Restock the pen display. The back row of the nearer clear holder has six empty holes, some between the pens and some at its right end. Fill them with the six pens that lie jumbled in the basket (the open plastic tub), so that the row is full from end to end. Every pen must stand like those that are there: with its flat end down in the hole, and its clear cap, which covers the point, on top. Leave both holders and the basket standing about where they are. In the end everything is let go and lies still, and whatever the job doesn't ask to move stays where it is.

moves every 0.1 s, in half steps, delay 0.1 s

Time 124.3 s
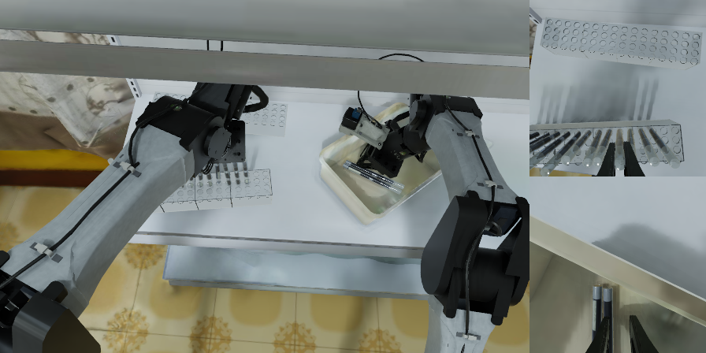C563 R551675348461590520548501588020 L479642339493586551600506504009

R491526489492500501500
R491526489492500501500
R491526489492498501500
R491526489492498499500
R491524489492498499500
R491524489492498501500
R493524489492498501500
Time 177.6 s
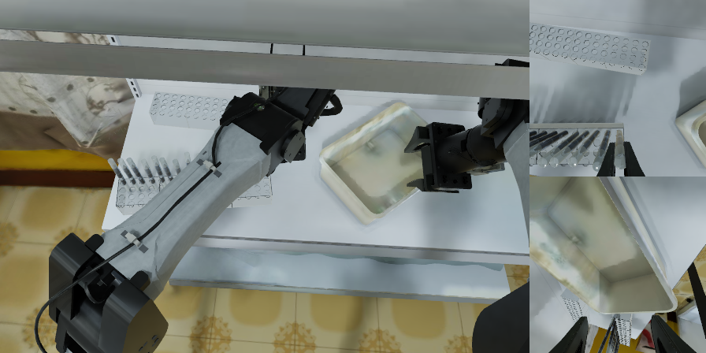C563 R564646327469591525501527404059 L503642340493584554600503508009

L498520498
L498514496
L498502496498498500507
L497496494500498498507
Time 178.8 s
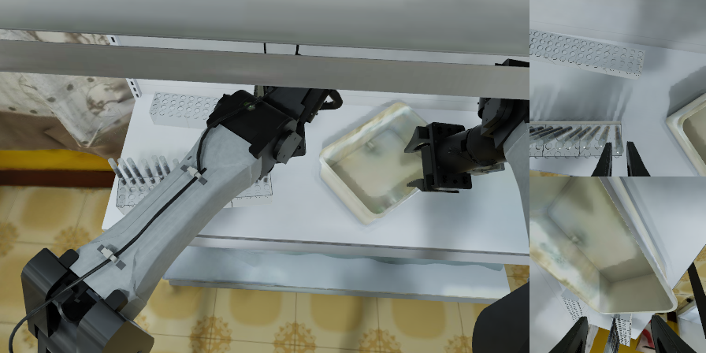C563 R564646327469591525501527404059 L502634337496581558600498509015

L389470451498504496540
L361462462497508492540
L329462466501510492524
L324468458501516494507
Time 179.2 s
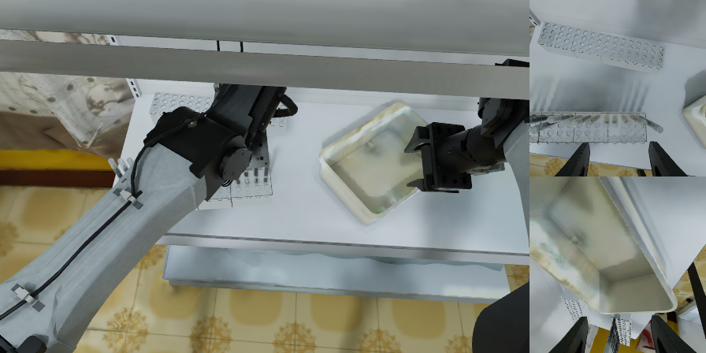C563 R564646327469591525501527404059 L481630332498581559599494511057

L331480435504524496500
L342486424508530497500
L362498407512532501500
L380502401516534502500
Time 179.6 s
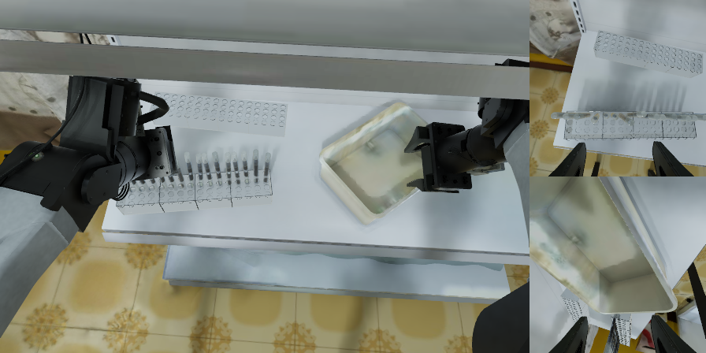C563 R564646327469591525501527404059 L449626324500577564599492509060

L407514398517536506500
L428520402519534508500
L456524415517532508500
L471524425515530508500
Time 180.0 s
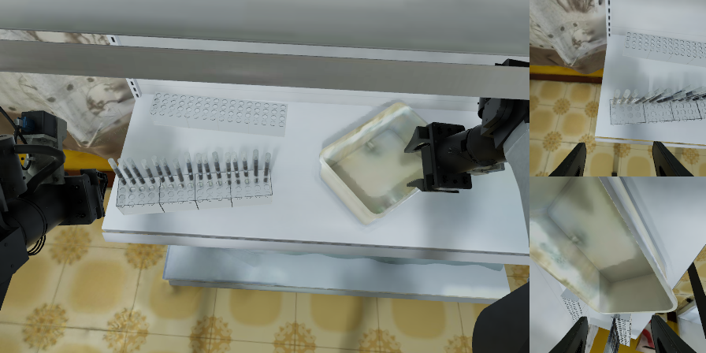C563 R564646327469591525501527404059 L430627310502569572600496501060

L492522449511526507500
L506518463506522503500
L515514476504518502500
L514514480502512498500
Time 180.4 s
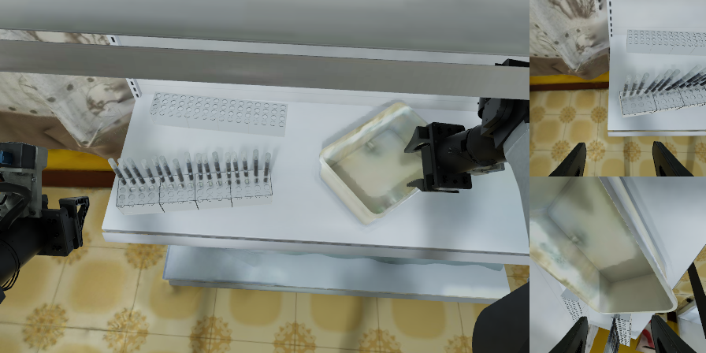C563 R564646327469591525501527404059 L427628305505566575600500494060

L514512482500510498500
L512512484500508498500
L510512485500506498500
L510512485500506496500
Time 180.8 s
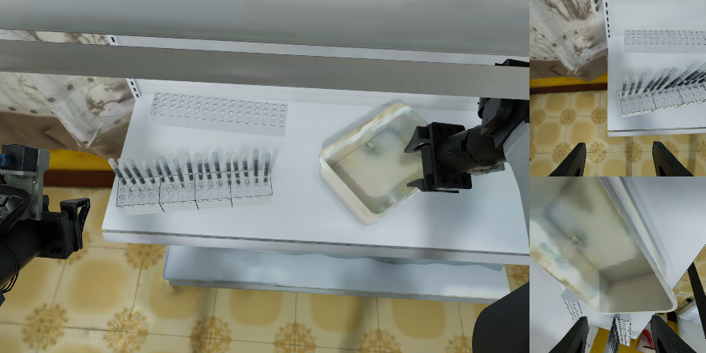C563 R564646327469591525501527404059 L428629305506566575600500492060

L509508487500506496500
L507506491
L505504495
L502504498
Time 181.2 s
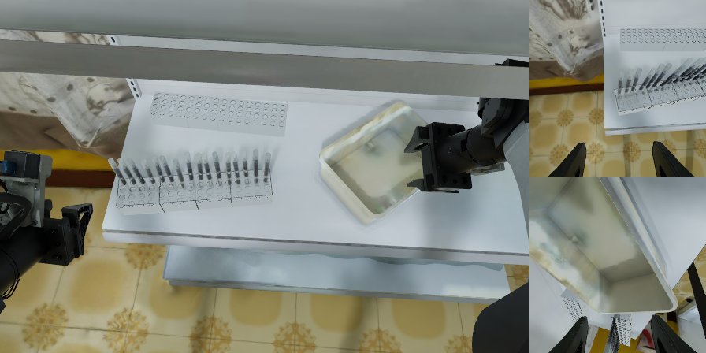C563 R564646327469591525501527404059 L429629303509565575599499489060

hold
L498504498
L500504498
hold
hold
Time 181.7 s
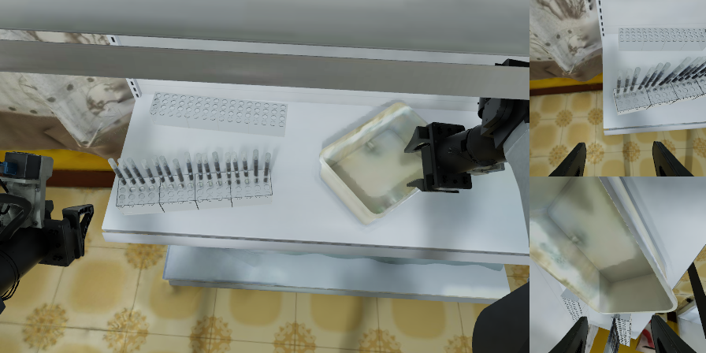C563 R564646327469591525501527404059 L429630303510565575599499489060

hold
hold
hold
hold
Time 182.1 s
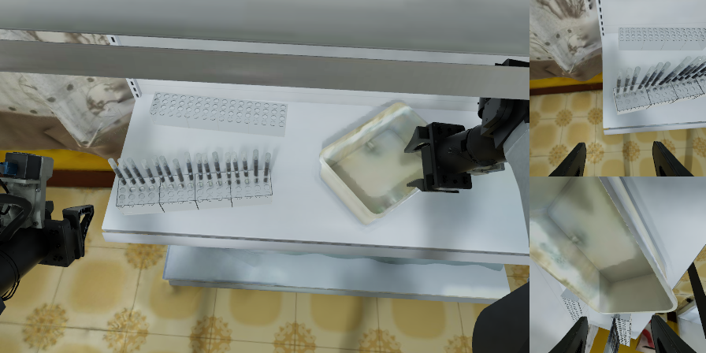C563 R564646327469591525501527404059 L429630303510565575599499489060

hold
hold
hold
hold
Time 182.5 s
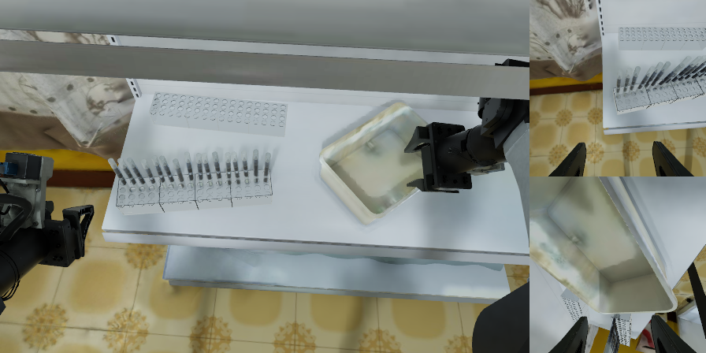C563 R564646327469591525501527404059 L429630303510565575599499489060

hold
hold
hold
hold
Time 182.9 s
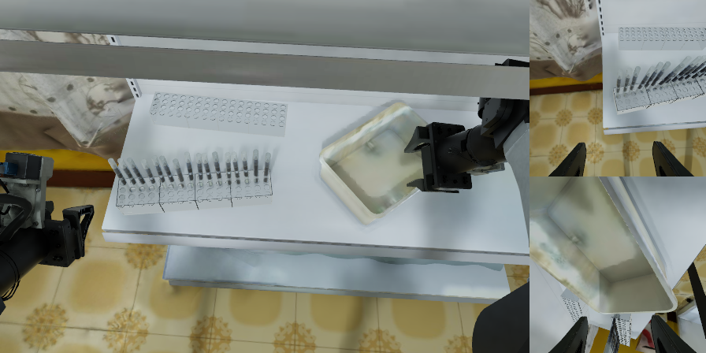C563 R564646327469591525501527404059 L429630303510565575599499489060

done
